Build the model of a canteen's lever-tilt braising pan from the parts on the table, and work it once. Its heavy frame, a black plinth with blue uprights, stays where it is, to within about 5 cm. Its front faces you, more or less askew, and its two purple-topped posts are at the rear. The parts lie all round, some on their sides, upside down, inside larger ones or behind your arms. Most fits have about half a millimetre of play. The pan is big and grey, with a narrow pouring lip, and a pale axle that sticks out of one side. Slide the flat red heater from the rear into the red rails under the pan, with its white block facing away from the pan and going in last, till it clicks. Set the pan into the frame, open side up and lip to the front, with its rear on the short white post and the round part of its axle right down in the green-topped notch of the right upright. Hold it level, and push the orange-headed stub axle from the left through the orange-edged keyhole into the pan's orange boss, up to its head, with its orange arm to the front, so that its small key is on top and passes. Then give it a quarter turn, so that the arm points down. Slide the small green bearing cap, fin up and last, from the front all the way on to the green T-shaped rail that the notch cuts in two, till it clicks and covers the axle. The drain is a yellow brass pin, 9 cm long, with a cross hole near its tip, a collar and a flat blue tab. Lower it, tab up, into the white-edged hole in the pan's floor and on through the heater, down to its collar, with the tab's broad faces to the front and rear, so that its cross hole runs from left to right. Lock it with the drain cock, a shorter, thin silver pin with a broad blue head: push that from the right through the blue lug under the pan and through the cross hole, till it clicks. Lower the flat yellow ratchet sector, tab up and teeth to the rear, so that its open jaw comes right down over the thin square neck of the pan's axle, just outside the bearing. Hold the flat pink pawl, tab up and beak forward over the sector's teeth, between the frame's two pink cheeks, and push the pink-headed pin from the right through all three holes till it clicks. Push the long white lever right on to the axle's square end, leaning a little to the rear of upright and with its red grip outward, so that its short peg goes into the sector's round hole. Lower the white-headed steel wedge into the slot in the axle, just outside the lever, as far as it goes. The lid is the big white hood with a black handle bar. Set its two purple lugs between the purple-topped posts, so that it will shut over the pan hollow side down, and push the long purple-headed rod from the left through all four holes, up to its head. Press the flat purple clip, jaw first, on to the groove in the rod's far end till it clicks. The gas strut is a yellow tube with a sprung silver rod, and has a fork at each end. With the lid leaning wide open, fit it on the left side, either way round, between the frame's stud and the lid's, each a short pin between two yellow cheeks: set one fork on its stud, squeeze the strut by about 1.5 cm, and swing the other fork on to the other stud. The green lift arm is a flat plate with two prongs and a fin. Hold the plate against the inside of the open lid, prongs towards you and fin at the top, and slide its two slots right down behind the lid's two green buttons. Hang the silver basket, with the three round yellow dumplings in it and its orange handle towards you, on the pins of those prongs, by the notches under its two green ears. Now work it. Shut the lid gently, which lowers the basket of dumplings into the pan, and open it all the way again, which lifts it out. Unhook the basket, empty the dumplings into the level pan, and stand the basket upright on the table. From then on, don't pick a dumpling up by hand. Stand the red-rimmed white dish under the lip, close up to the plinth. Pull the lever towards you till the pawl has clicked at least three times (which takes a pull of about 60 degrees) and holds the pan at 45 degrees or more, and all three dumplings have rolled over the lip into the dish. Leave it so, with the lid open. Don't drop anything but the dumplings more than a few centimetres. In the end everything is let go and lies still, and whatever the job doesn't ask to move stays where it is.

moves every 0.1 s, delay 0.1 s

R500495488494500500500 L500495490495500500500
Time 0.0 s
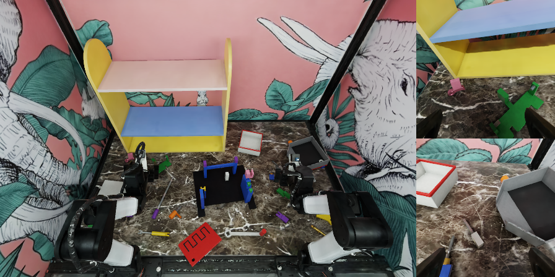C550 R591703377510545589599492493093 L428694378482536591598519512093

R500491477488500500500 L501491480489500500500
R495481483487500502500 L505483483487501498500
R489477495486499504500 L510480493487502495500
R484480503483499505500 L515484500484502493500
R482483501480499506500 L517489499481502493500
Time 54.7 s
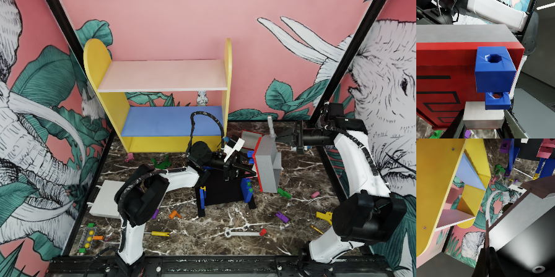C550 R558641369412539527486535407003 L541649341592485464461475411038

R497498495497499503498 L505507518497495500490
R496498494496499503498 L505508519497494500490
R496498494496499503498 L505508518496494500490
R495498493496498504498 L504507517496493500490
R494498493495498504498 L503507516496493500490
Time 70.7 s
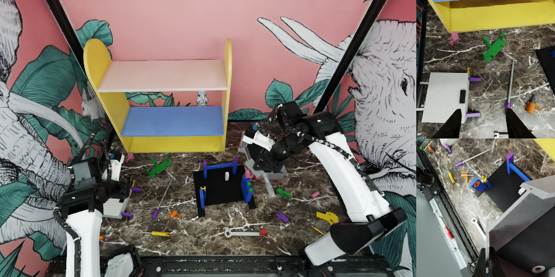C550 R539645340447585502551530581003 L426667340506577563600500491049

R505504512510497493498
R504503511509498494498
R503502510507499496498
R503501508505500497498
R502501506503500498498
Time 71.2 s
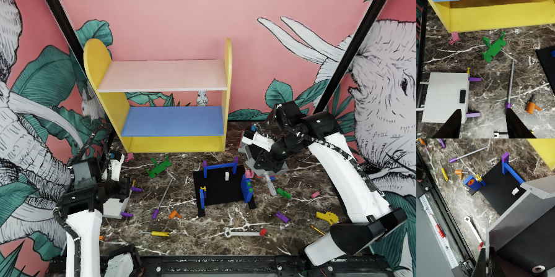C550 R540646342451587506550522584003 L426667340506577563600500491049

R501500503
hold
hold
hold
hold
hold
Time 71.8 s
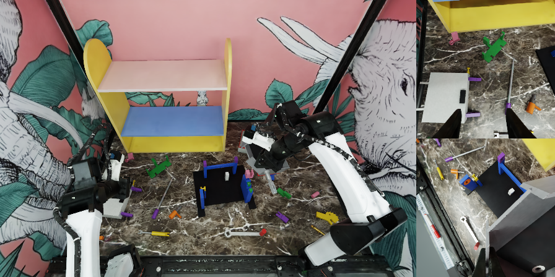C550 R540646343453588509550519584003 L426667340506577563600500491049

R498501498503494498498
R498502497507487495498
R498503496511481492498
R499503497513479490498
R501503497513478489498
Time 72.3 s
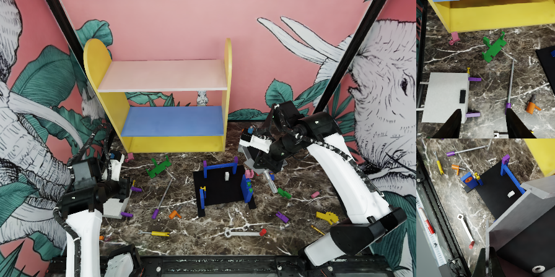C550 R539646342455589509540511591003 L426667340506577563600500491049

R502502497514477489498
R503502497513477489498
R503503497513477488498
R503504497512477488498
R502505498512476487498
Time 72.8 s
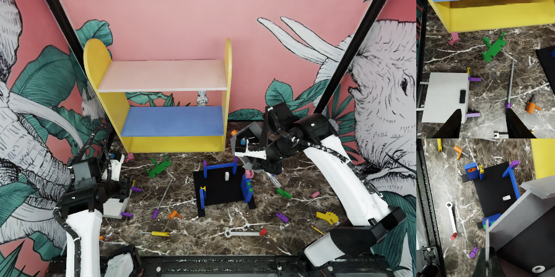C550 R538646341462592512513492599003 L426667340506577563600500491049

R501509499510476486498
R500513500509476486498
R499521502506476485498
R498528503503476484498
R496537504500476482498
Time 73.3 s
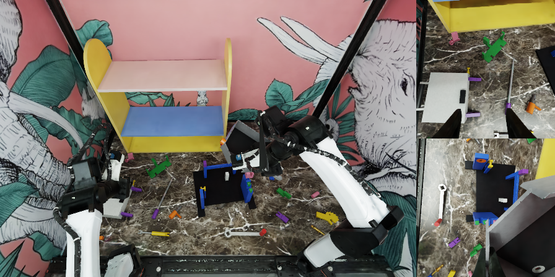C550 R537647340469594515480478596003 L426667340506577563600500491049

R496543504498476481498
R496545503497476481498
R497544502497476482498
R497542501497476483498
R498542499496477483498
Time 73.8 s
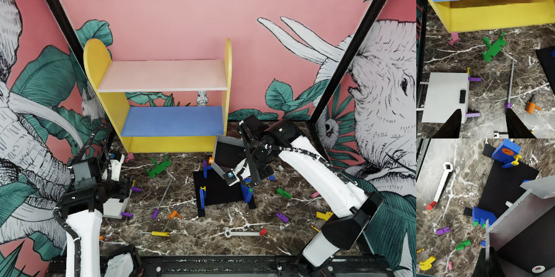C550 R533660340485599507446486583003 L426667340506577563600500491049

R499539498496480485498
R501536498495483486498
R503532497496489489498
R503529497496493491498
R505527497496496492498
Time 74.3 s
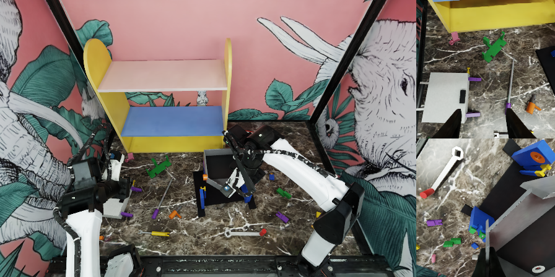C550 R531669339495600504429493570003 L426667340506577563600500491049

R505524497496498493498
R506522498496500494498
R506522497496500494498
R506522496496501494498
R507522496496501494498
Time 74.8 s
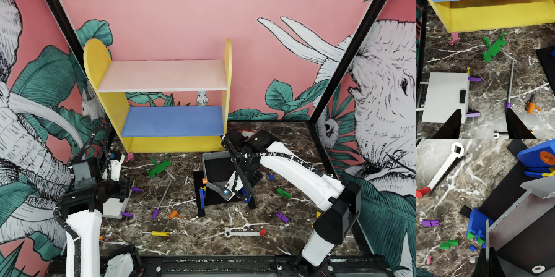C550 R531673340495600504427494568003 L426667340506577563600500491049

R507521495495501494498
R508520494495501494498
R508520494495501494498
R509521493495501494498
R509518493495501494498
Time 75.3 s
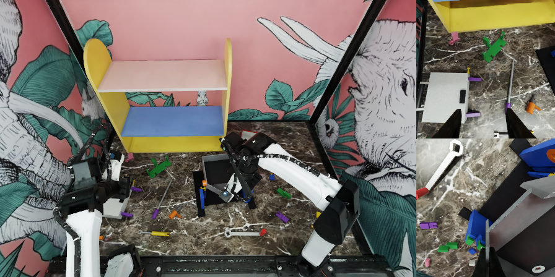C550 R531677340496600504427495568003 L426667340506577563600500491049

R508515494496501495498
R508512494496501495498
R508511494496501495498
R509511493496501495498
R509510493495501495498
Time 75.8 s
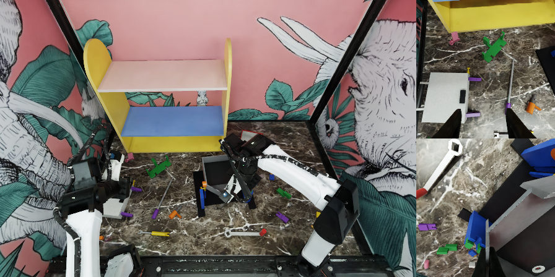C550 R531679340497600503427495568003 L426667340506577563600500491049

R508509494496501495498
R506505496497501496498
R505505497498501497498
R504505497498501497498
R503504498
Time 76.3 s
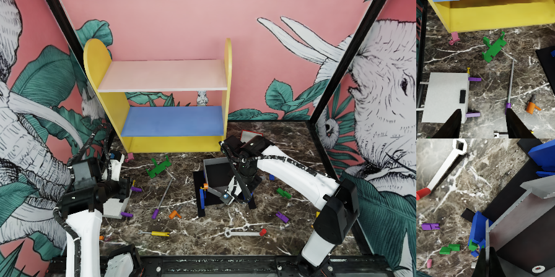C550 R532680339500600502427499568003 L426667340506577563600500491049

R501501499
hold
hold
hold
hold
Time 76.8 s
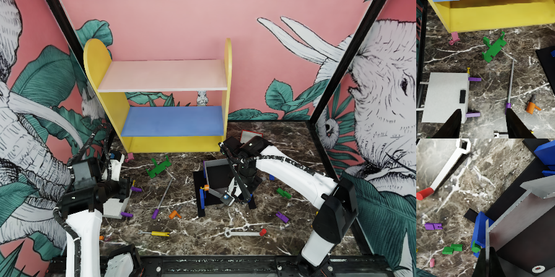C550 R533681338501600500427501569003 L426667340506577563600500491049

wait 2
R498502501
R496506502501500502498
R496509502
R497512501
R497512500
R497510500
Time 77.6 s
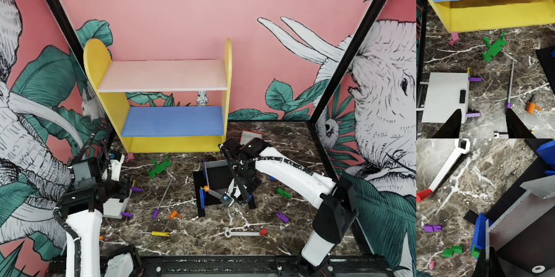C550 R533684338502600500428501569003 L426667340506577563600500491049

R497507501
R497506500
R497506500
R497505499502499502498
R497501500
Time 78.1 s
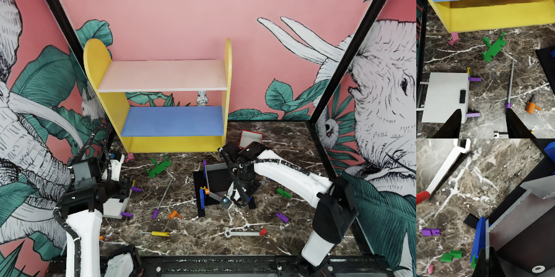C550 R533688337502600499427502569003 L426667340506577563600500491049

R497498501502499502498
R498497502502500502498
R498497501
R498497501
R499497501
R499497501
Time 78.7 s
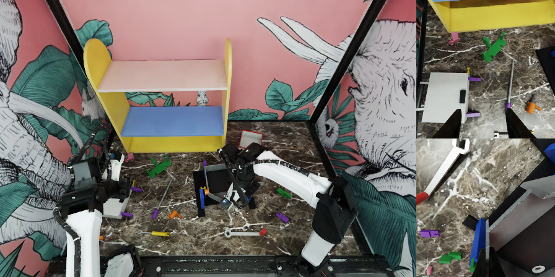C550 R532688338502600500427501569003 L426667340506577563600500491049

R500497500
R500497500
R500497499
R500498500
hold
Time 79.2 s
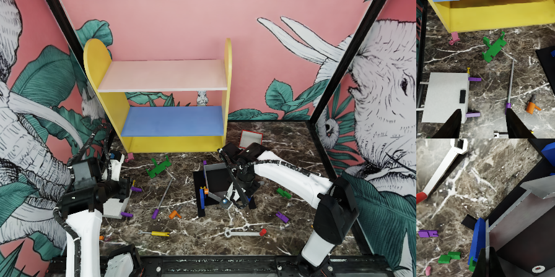C550 R532688338501600501427500569003 L426667340506577563600500491049

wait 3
R498504501500500501498
R497507502501500501498
R497509501
R497510501
R498510502
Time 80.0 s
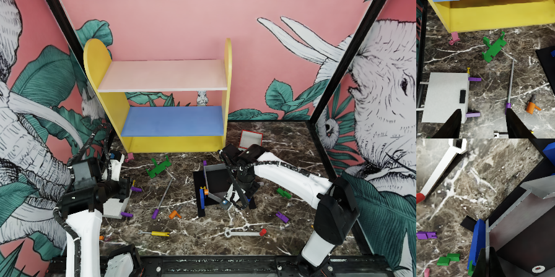C550 R532690338501600501427500569003 L426667340506577563600500491049

R499510503
R499506504
R501505503
R502506503
R503506502
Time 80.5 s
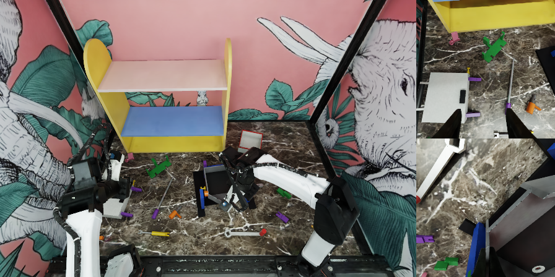C550 R532693338500600502427499568003 L426667340506577563600500491049

R502506501
R503506501
R503505501
R503503501
R503502501
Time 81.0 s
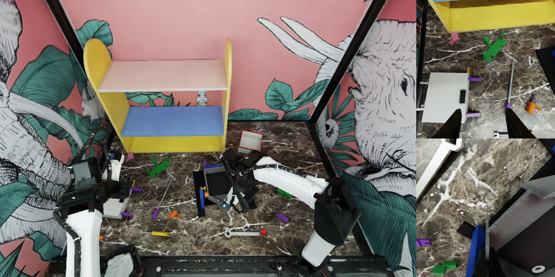C550 R532695338500600503427498568003 L426667340506577563600500491049

R502502501
R502502501
R502502500
R502502500
R502502500
R501502500
hold
R501502500
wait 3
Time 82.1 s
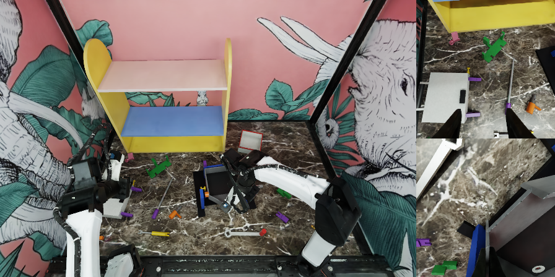C550 R533695338499600502427498568003 L426667340506577563600500491049

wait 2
L510511501495502501500
L520523502490504501500
L528532500486507502500
L528538497485506503500
L522535496486504504500
L523533493487505506500
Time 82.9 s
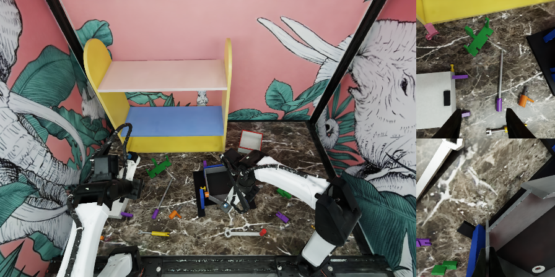C550 R533695338499600502427498568003 L437675341511585552598500479049

L523530492489505508500
L522530490490505508500
L520531487490506509500
L519531486490506511500
L517528487492506511500
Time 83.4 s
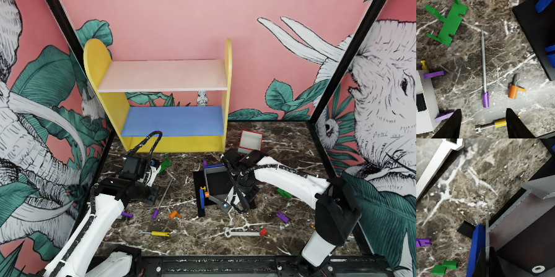C550 R533695338499600502427498568003 L449685337511592537594503465049

L517529484492507512500
L516530481493507514500
L512525483495506512500
L509524482496507512500
L505521483497507512500
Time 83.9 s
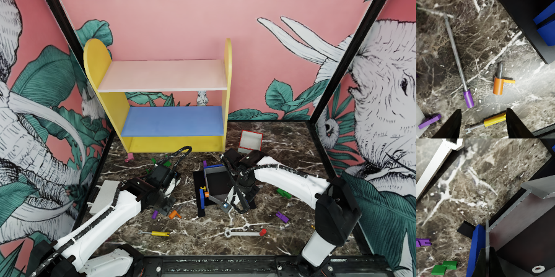C550 R533695338499600502427498568003 L460695331505596527586510449049

L506521482497508512500
L503518485497506510500
L498518490498503508500
L495517494499501507500
L494518495500500507500
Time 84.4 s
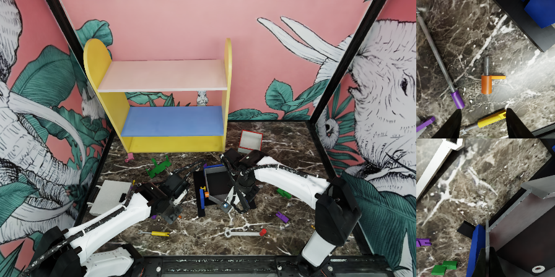C550 R533695338499600502427498568003 L464701326499597524579515440049

L494517495500500506500
L494515496500500506500
L494514496500500505500
L494514496499501505500
L494514496499501505500
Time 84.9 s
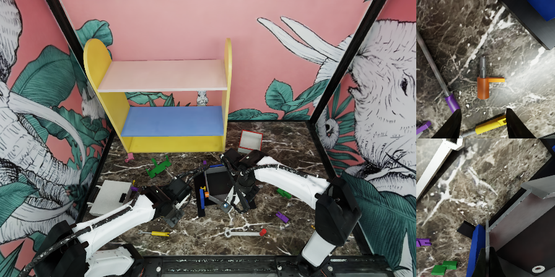C550 R533695338499600502427498568003 L465705325497597524577518439049

L494510496499500505500
L493508496499500505500
L492506496499500505500
L492506496499500504500
L491506496499500505500
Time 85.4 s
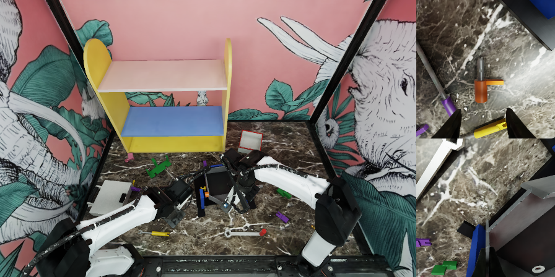C550 R533695338499600502427498568003 L465707325497597524576518438049

L492506496499499504500
L492505496499500504500
L494503497499500503500
L497501498
L498500498
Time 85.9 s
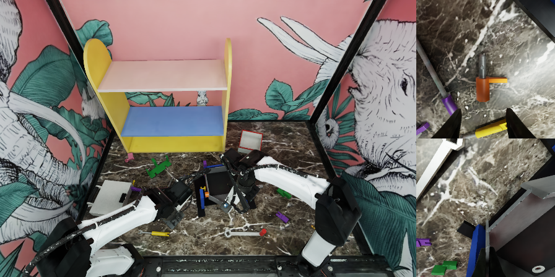C550 R533695338499600502427498568003 L464708325494597524576520438049

L499500498
hold
hold
hold
hold
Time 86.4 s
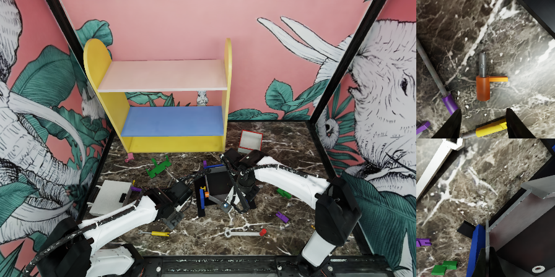C550 R533695338499600502427498568003 L463708324493597523575520438049

hold
L499507503498499500500
L499513505496498500500
L498516506495498499500
L500515506495498498500
L502510505497500497500
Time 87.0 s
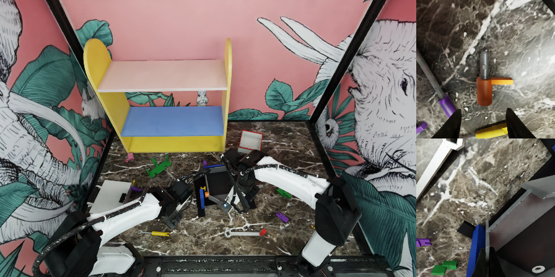C550 R533695338499600502427498568003 L462712325489598518577519439049

L504509503498501497500
L504508503499501497500
L503510503499501497500
L501511503
L501511503
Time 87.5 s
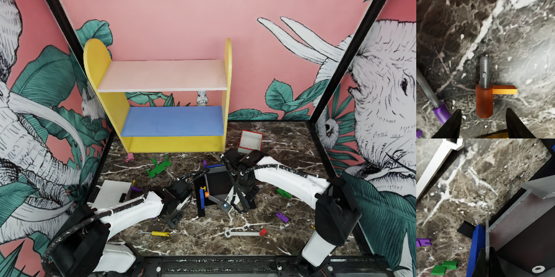C550 R533695338499600502427498568003 L462715326490598516577518439049

L502508503
L503505503
L503503502
L502502501
L502502501
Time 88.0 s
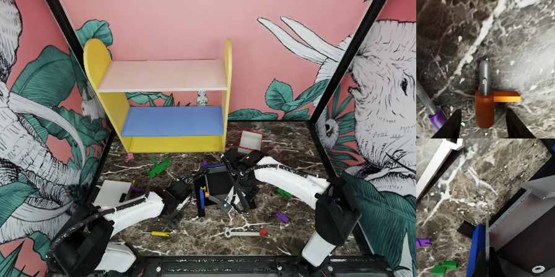C550 R533695338499600502427498568003 L462717326491598516577517439049

hold
hold
hold
hold
hold
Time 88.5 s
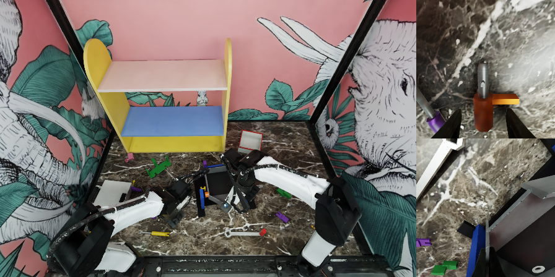C550 R533695338499600502427498568003 L463717326493598516577516438049

hold
L499500499500499500460
L499500499500499500460
L499500499500499500470
L499500500500500500483
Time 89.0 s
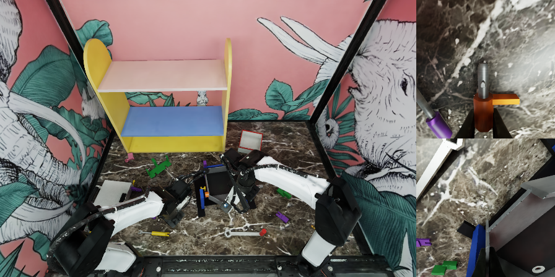C550 R533695338499600502427498568003 L463717326493598516577516438018

L500500500500500500483
L500500500500500500483
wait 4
L497494496499500501490
L494489493497500503490
L496476493496503502490
L499464496496505501490
L508458504497513496490
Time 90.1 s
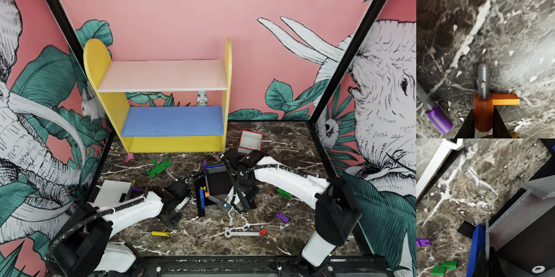C550 R533695338499600502427498568003 L461714324490599512576515437018

L513460507497520493490
L514466508496525492490
L516469508497528491490
L517471510498530490490
L518474511499531489490
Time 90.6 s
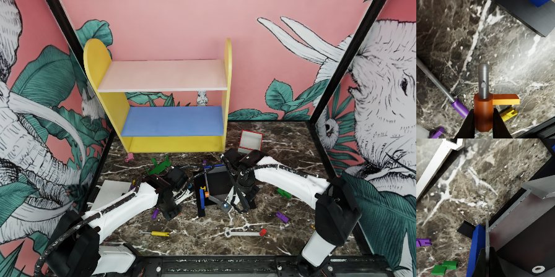C550 R533695338499600502427498568003 L465702328501599510559507420018

L518478511500532489490
L518481511500532488490
L518485513500530488490
L517486515501527488490
L516488512501520490490
